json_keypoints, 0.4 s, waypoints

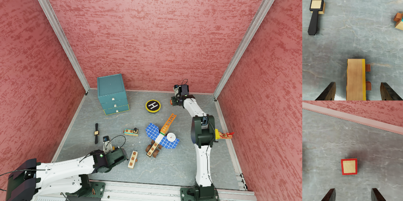R 601 -206 83, 61 16 -78, 28 -96 3, 49. L 187 201 71, 60 20 -77, 31 -95 0, 61. Camera -78 -48 896, 63 3 -77, 6 -100 1
{"right": {"points": [528.5, -224.3, 176.8, 591.5, -172.3, 82.3, 610.9, -238.8, 84.1]}, "left": {"points": [114.8, 177.9, 163.5, 199.7, 162.9, 70.9, 175.0, 239.7, 71.0]}}

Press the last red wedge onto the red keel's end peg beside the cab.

{"right": {"points": [533.7, -222.0, 159.0, 595.4, -164.6, 66.7, 617.2, -230.6, 66.5]}, "left": {"points": [114.7, 177.8, 163.5, 199.9, 162.5, 71.0, 175.0, 240.0, 71.1]}}
